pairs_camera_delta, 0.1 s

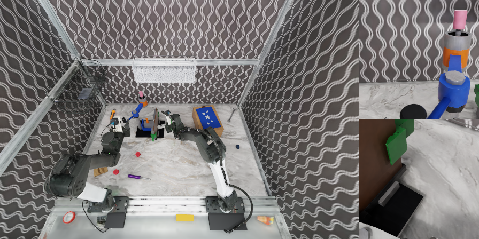R -83 23 1023, -46 -25 85, 85 -42 33, 18. L -334 11 856, 4 -78 62, 100 3 -2, 47. Camera 883, 1 -62 -79

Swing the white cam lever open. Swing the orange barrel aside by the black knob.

R: position x=-10 y=-9 z=+16 rotation rx=-1.5 ry=-0.1 rz=-1.7 grip=-6 | L: position x=-3 y=+22 z=-26 rotation rx=+0.0 ry=+0.0 rz=-0.1 grip=+1
